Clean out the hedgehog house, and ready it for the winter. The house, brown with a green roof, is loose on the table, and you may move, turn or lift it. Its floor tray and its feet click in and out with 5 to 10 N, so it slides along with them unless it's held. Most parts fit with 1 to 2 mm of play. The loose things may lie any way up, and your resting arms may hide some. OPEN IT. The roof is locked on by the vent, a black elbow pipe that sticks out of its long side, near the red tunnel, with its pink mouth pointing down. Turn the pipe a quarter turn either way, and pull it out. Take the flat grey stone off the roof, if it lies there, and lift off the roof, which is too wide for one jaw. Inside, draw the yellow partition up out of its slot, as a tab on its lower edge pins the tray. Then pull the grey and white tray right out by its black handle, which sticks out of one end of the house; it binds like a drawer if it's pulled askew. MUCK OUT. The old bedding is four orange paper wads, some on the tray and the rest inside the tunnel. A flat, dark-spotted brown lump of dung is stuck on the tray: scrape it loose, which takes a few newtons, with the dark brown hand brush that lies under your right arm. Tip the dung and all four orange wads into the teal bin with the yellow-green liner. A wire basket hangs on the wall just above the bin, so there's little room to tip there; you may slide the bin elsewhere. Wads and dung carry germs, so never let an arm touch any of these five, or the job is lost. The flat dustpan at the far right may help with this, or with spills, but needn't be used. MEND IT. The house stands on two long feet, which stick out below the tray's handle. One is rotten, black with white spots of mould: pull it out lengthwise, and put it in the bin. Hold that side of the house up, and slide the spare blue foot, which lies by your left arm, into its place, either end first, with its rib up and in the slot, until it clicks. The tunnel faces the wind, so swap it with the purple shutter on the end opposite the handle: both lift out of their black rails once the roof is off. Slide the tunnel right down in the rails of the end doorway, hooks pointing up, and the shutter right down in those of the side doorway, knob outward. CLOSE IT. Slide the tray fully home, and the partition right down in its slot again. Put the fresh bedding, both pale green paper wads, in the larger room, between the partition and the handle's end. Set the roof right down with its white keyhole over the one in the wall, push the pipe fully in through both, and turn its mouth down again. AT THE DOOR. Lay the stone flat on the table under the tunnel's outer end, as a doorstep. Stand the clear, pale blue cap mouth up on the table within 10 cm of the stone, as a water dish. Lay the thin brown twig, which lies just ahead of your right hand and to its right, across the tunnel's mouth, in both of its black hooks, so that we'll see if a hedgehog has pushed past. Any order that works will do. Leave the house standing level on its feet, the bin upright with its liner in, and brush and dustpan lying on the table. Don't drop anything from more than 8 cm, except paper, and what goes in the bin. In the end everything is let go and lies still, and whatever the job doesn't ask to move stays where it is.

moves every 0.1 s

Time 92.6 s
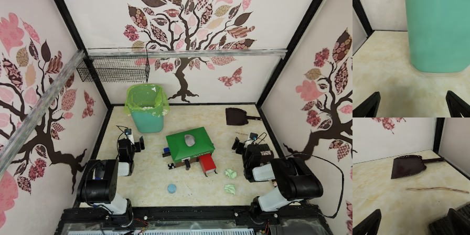C549 R599700376522528593597507475093 L434702382493539592600502507093

R489494498499498500500 L495501506500503497500
R479489496497497500500 L489501512500505493500
R468481494496495500500 L484501520500508490500
R464476494496495500500 L484498527501511487500
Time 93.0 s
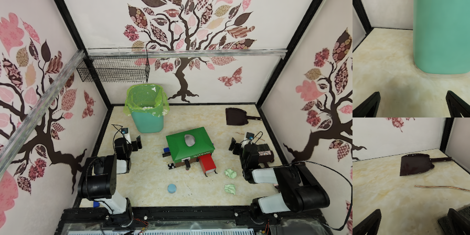C549 R591697374516531594598506482093 L429703385497540592600497505093

R465477495495496500500 L488497528501513486500
R466481495493497499490 L491499528501515485500
R467483493492498499490 L493502527500515484500
R467482492492498499494 L492503527500515483500
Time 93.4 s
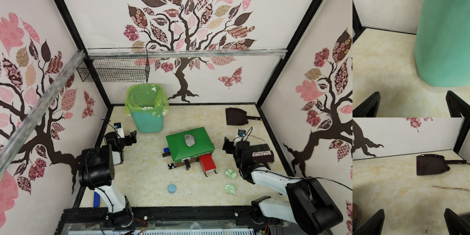C549 R577691372507535593599505490083 L423704394511539591598483496093

R479486494495500499500 L497502519500512487500
R479486494495500499500 L498501518500512487500
R476485492495500499500 L498501519500512486500
R466478491496498499500 L493502524500512485500
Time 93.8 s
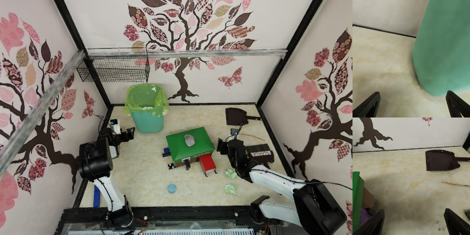C549 R567689370503542591600503496083 L420704402524537590595471487093

R476477495 L495502517499510488500
R478480494498501500500 L499500515499511487460
R476482492496500500500 L502498517499512486460
R465479491496498500500 L499498522500512485460
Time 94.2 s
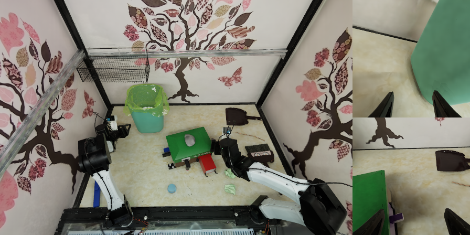C549 R556684367498545589600502502083 L418704408535533588589461479050

R475483494 L500500515499509487460
R477488494496500498500 L503501512499510487460
R475489492496499497500 L506499514499511486474
R465483491496497498500 L505497520499513485492
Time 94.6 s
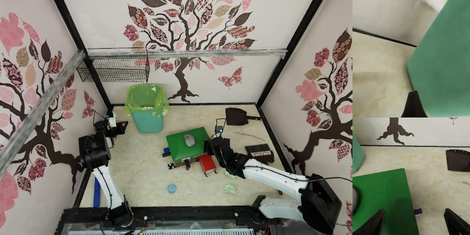C549 R548681365494548587600501506083 L417704413544529585583452473000

R474484494 L503498514499510488500
R476484494497499499500 L505500511498510487500
R474486493496499498500 L507502510498511486500
R465482491496497498500 L507502515498513485500
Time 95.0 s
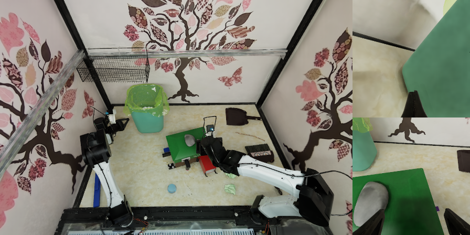C549 R535677362488552584599501514083 L418704420556522580573441465000

R474484493498498499500 L506501510498510488500
R476488494497498498500 L512500509499511489500
R473491494496498497500 L518499508499512489500
R469490495496497498500 L519500510500512490500
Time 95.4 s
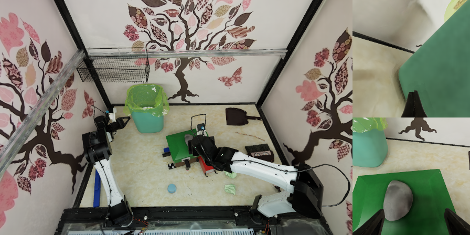C549 R524674360484556581598500519083 L420705424564517575564433461000

R475495499498498499500 L527501506500509493500
R486502503499499499500 L536500502500507495500
R493503504 L539498500501505498500
R494498503 L537500499500503498500
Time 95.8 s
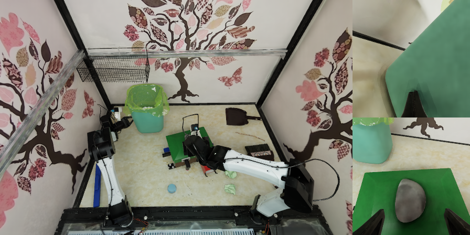C549 R520677360484559579598498521083 L429706425569515571558430458000

R495492503 L530498499
R496491503 L529494501
R495491503 L531491501
R496491503 L533488502504501501500
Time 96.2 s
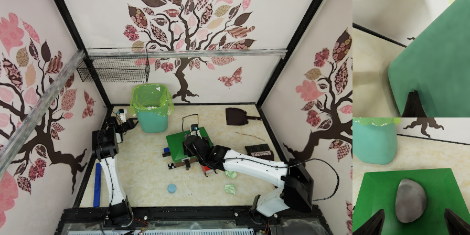C549 R520676360484559579598499521083 L437709425569516571557428461000

R496491502 L534485501504501501500
R498495501 L533482502505501501500
R499498501 L532480502505501501500
R500500500 L531479503505501501500
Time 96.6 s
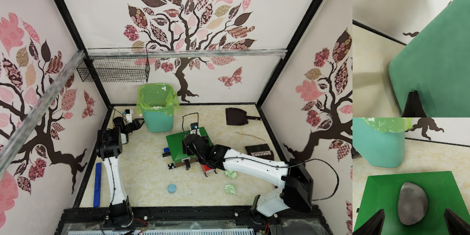C549 R519675361483558580598500521083 L446710424569517570557428461000

L523480502505500501500
L521480501505500500500
L518480501505500500500
L518480501505500500500
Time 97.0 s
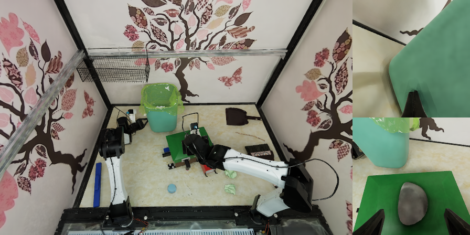C549 R519675361483558580598500521083 L451710425569517571557427461000

L518480501505501501500
L518479501505501501500
L516479501505501501500
L516480500505501501500
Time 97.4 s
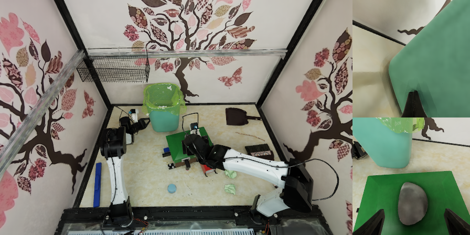C549 R519675361483558580598500521083 L454710425569517571558428462000

L516480500505502500500
L516480500505502500500
L513480500505502500500
L511481500505501500500
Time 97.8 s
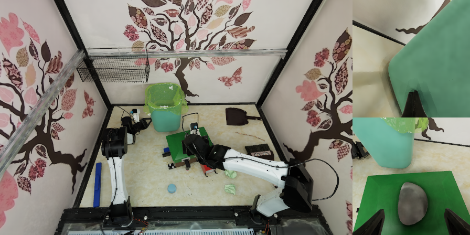C549 R519675361483558580598500521083 L457710425569517571557428462000

L508481500506501501500
L508481500506501501500
L507481500505502501500
L507481500505502501500
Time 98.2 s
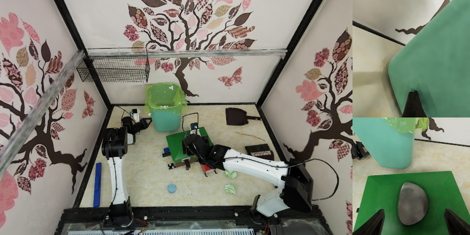C549 R519675361483558580598500521083 L457709425569517571557428461000

L507482500505502501500
L505486500504502500500
L503493499503501500500
L501499499
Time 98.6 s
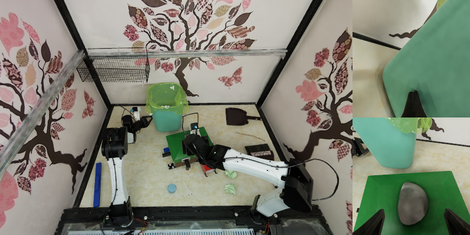C549 R519675361483558580598500521083 L458705425569514571557430458000

L500502499
L500502499
L500502499
L500502499
L500502499
L500502499
L500502499
L500502499
L500502500
L500502500
L500502500
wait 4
L489501496
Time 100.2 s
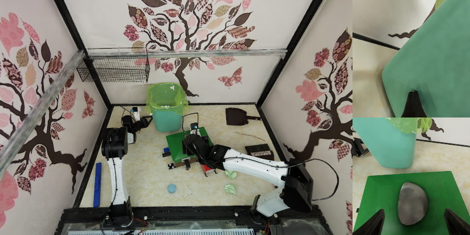C549 R519675361483558580598500521083 L459705425569513571557430457000

L477501493
L475498479497499500540
L474492468496496501540
L479486467497495501540
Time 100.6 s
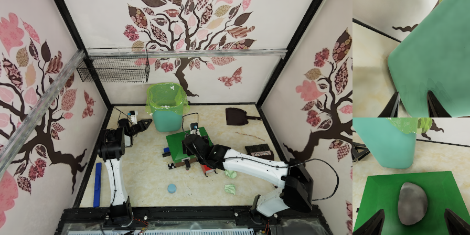C549 R519675361483558580598500521083 L454706417570517570556426462042

L491480468499495502540
L499483468498494503534
L503489463495493503515
L504490464494491503500
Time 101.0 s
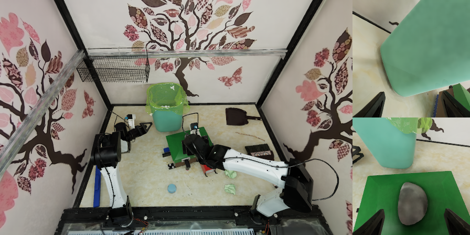C549 R519675361483558580598500521083 L455700404568520571557425467079

L507490466494490503500
L509493466493490503500
L508494466492489503500
L507495467491488503500
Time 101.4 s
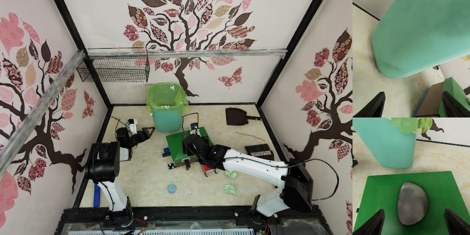C549 R519675361483558580598500521083 L461695390564525573560425473079

L507495467490487502500
L508497467489487502500
L508499467488487501500
L508501467487487501500
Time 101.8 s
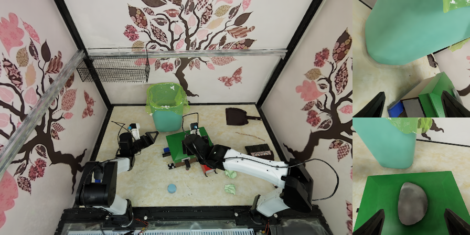C549 R519675361483558580598500521083 L467689378559529575562424480079

L508504467487486501500
L509508467487486501500
L508510466486486501500
L500514479488487502500
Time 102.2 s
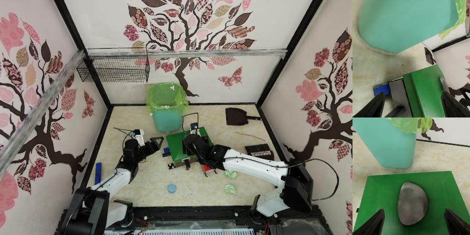C549 R519675361483558580598500521083 L475686365556533576562422488079

L499515479488487502500
L502518477488486502500
L509517468489487502500
L502513479492488502500
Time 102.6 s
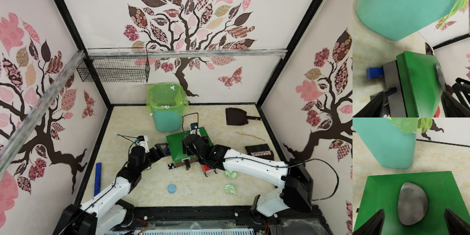C549 R519675361483558580598500521083 L482686355555537575561421494079

L498514482492486501500
L500517480491485501500
L508518471492486501500
L501513481494486501500
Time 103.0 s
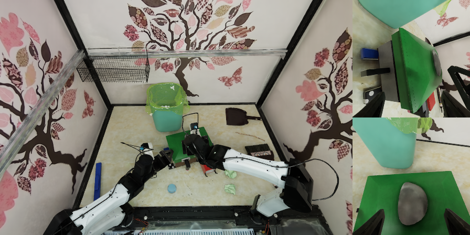C549 R519675361483558580598500521083 L489687345554540574560420500079

R498503502499503500500 L498514485495483501500
R497506504499505500500 L500515485495481500500
R497509506499507500500 L509514477496482499500
R500509503499505500500 L500512488497483500500
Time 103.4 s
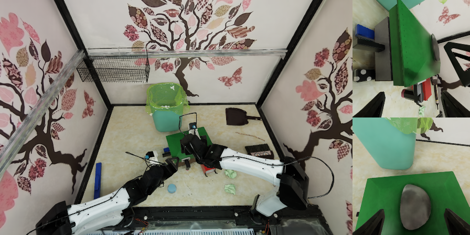C549 R517676362485557580598500518083 L496690335552542574557418506079

R501512505499506500500 L498511493500480499500
R500513507500506500500 L503509494502479498500
R499518509500507500500 L515508486504481496500
R499513508500505501500 L508501495504482496500
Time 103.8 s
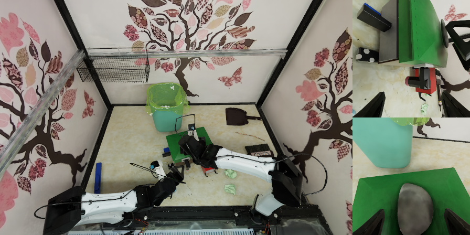C549 R517681363490558581599498514083 L501696328546545577558419513079

R500509507500504502500 L506494502507481493500
R500505507501503502500 L507488504508483491500
R501507507501503502500 L510495501508485493500
R502509506 L508496500507487494500
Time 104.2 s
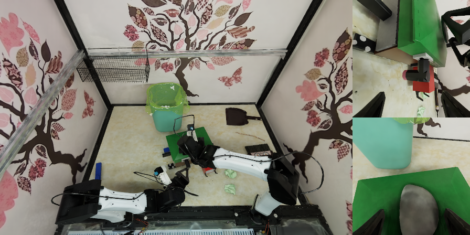C549 R516682364490557581599500513083 L506697325541540582552416515079

R503509506 L505495503507487495500
R504509504 L502494504507489496500
R505510504 L501495506506490497500
R506510503 L500498508506491499500
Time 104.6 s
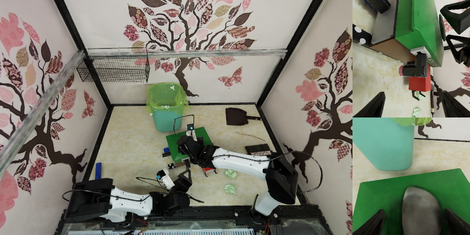C549 R515682365489556582599501513083 L509697324540536584547413515079

R507510502 L501499509506491500500
R507510502 L502500509506492500500
R507510502 L501499508505493500500
R506510501 L499498508505493500500
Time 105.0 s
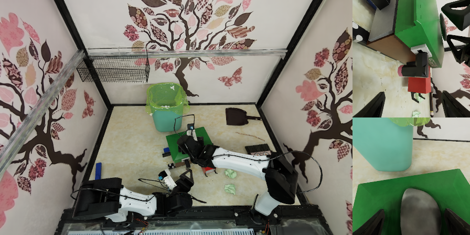C549 R515683366490556582599501512083 L511699325539534586545412514079

R505509499 L497497507505494501500
R503506499 L495497507504494502500
R502502499 L494498506504494503500
L493499506504494504500
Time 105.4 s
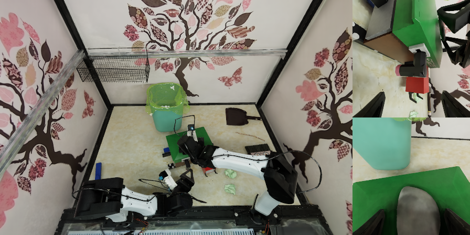C549 R516684366491557582599501511083 L512698325539532586543411514079

R501501499 L493499506504494504500
L494499505503495504500
L495500504502496503500
L496501503501498503500
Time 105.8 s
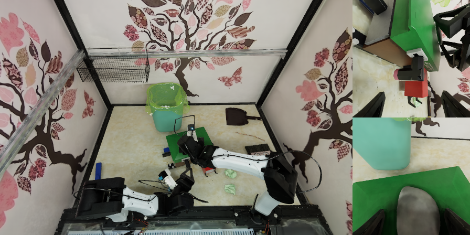C549 R516684366491557582599501511083 L511697326535530589543411513079

L496503501501499503500
L497503501
L498502500
L499502500
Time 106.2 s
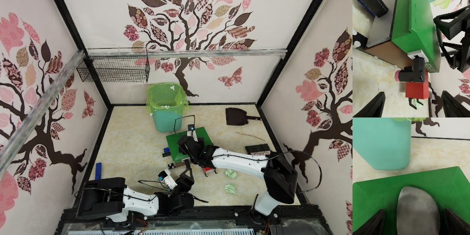C549 R516684366491557582599501511083 L511697326534530589544411513079

L499502500
hold
hold
hold
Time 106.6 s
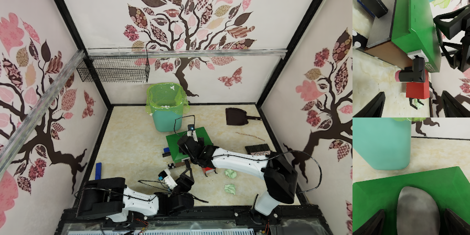C549 R516684366491557582599501511083 L510697326534530589545412513079

hold
hold
hold
hold
hold
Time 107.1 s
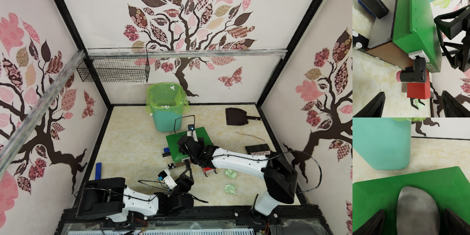C549 R516684366491557582599501511083 L510698326534530589546412513079

hold
hold
R501501499499500499460
R501501499499500499460
R500501499499499499460
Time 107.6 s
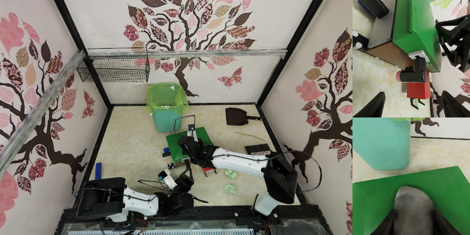C549 R516684366491557582599501510052 L510698326534530589546412513079

R500501499499499499460
R500501499499499499460
R500501499499499499460
R502491501
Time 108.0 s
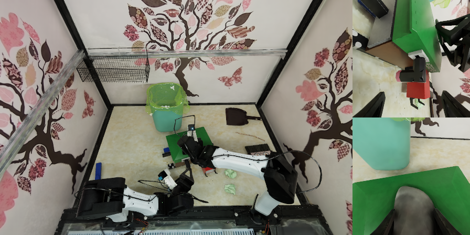C549 R516684366491557582599501510052 L510698326534530589545412513079

R505481502
R518479507498497500490
R530478513499495502490
R533478517500493504490
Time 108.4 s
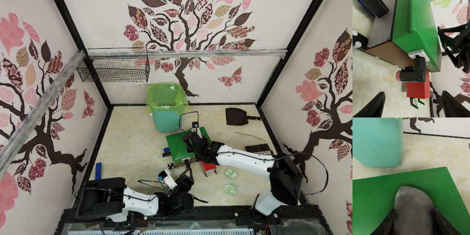C549 R525683368494562578599496510052 L510698326534531589545412513079

R532481516502491505490
R526484515504489506490
R524485516505488507490
R524487517507489507490
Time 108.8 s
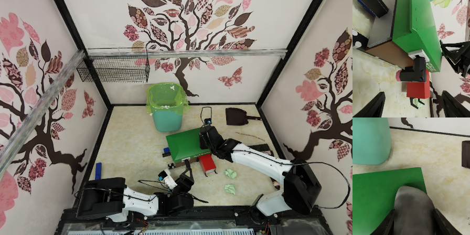C549 R540684371491566575599497514052 L510698326534531589545412513079

R525489518508489507490
R524491518509488506490
R521490518510488507490
R519490519512488507490
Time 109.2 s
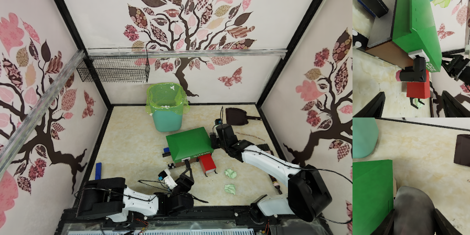C549 R555690373489569571598498518052 L510698326534531589545412513079

R518490519513488507490
R516493519515488507490
R514493520516487507490
R511493521518487506490
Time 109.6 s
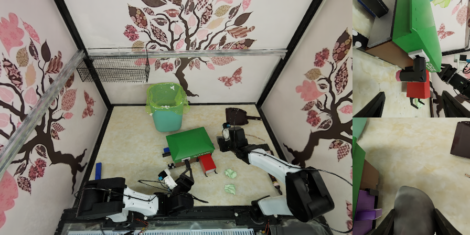C549 R567699373484571569597500523052 L510698326534531589545412513079

R503497520518485506490
R496504518518484506490
R491512516517483505490
R487511514517484505490
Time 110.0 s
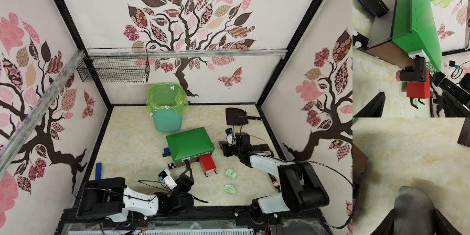C549 R571712371476571566595502531052 L510698326534531589545412513079

R484504517518486505490
R483495519519488505490
R484489520519490505490
R487486520519493505490
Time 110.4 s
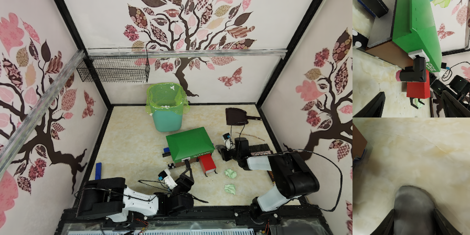C549 R569719371470568566592503539052 L510698326534531589545412513079

R489488517516494504490
R491491515514495503490
R492493512511496503490
R494496509509497502490
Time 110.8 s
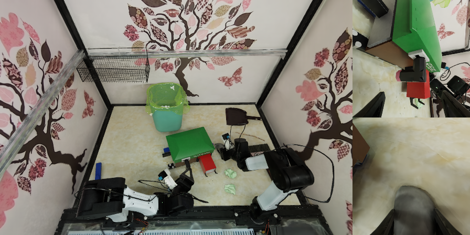C549 R567720374467563570591501541052 L510698326534531589545412513079

R495498507508497502490
R495501505507497502490
R496503504505497502490
R496503502504498501490
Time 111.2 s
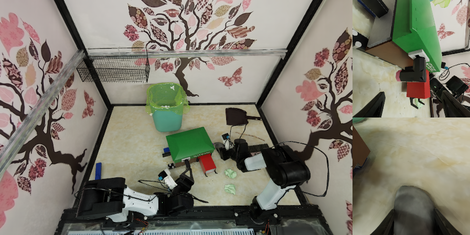C549 R567720375466559573591501542052 L510698326534531589545412513079

R497502500503498501490
R498502499
R498503499
R498502499
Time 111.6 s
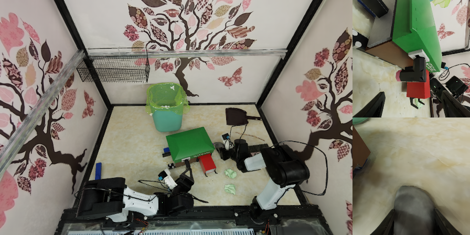C549 R567720376465558573591501542052 L510698326534531589545412513079

R498503499
R498503499
R498503498
R499503498
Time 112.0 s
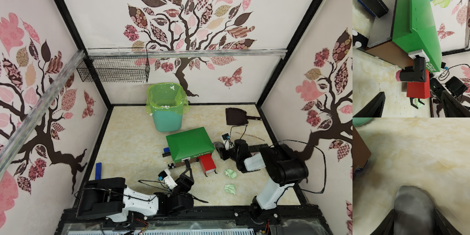C549 R566720376465557574590500543052 L510698326534531589545412513079

R499503497
R499503497
R499503497
R499503497498499500518 L501502501500499500500
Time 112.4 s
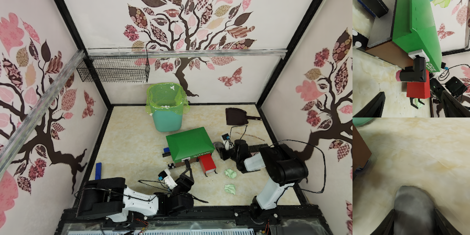C549 R566720376464557574590500543052 L510698326534531589546412513079

R499503498498499500518 L503504502
R499503498498499500516 L503503502
R499503498 L503499502
R499503498 L503496502500499497500
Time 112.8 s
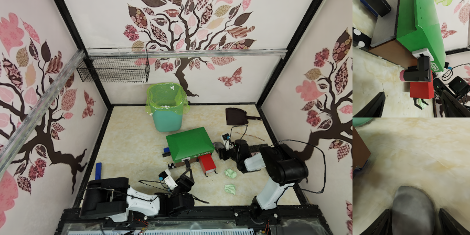C549 R567720376464557574590500543068 L510700326533531589548413513079

R499503498 L503495502500499497500
R500489496 L503496502500498497500
R501476495 L503496502500499497500
R504463497497497497500 L503496502
